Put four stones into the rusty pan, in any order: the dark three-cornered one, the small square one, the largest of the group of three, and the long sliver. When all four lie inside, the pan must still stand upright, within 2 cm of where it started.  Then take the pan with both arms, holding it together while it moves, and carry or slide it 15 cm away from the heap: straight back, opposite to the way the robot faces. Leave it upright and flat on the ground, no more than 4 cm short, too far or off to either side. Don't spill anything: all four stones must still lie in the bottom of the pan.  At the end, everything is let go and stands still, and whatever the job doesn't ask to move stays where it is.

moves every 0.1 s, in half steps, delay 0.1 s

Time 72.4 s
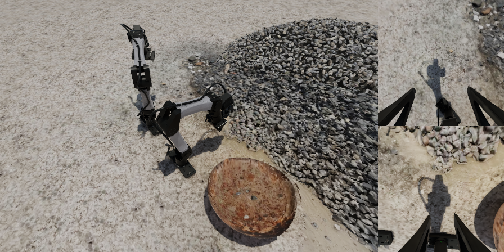C548 R540735460519597518561503421040 L432695566503588548600500494092

R466516541500510498500
R464516547499508496500
R453520562501506496500
R468518540500508498500
R468520538498510499500
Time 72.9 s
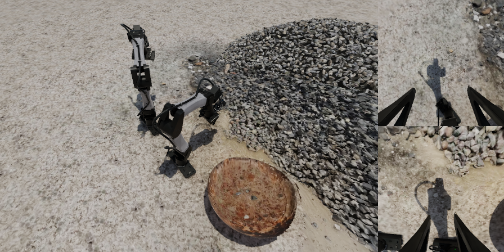C548 R532736472521595522561505421040 L432695566503588548600500494092

R466524547495508497500
R457528561497504497500
R473522541495506497500
R473518541497508497505
R469516554499508494505
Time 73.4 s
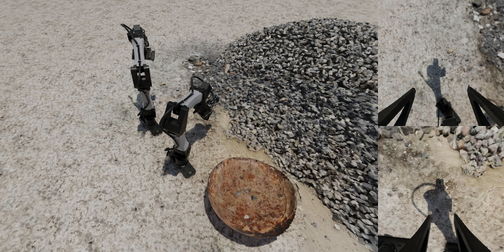C548 R525739482522595522561505421041 L432695566503588548600500494092

R461514571502504491500
R477506553502506491500
R480498556504506491500
R477496567506506490500
R466500582506504490500
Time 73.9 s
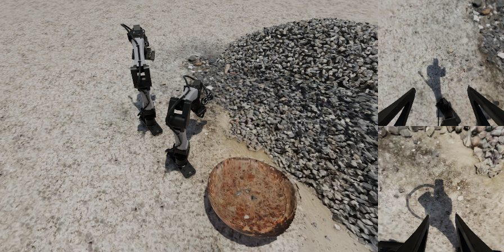C548 R517742492524594523560504420045 L432695566503588548600500494092

R477502559504504491500
R477502559504506491500
R473500568506504490500
R462502583506502488500
R473502560504502491500
